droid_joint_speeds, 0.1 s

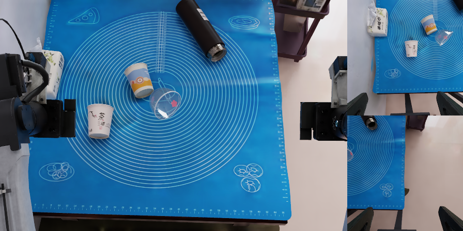R joints -12 78 98 -83 -6 -12, 280 -271 307, 47 0 -88, 2 -100 1, 92. L joints 12 76 98 -85 7 10, 268 267 308, 46 -2 -89, 0 -100 2, 92. Camera -77 13 1061, 43 1 -90, 3 -100 0

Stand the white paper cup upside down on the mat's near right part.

[0.00, 0.00, 0.00, 0.00, 0.00, 0.00, 0.00, -0.22, -0.24, -0.70, 0.64, -0.10, -0.20, 0.00]
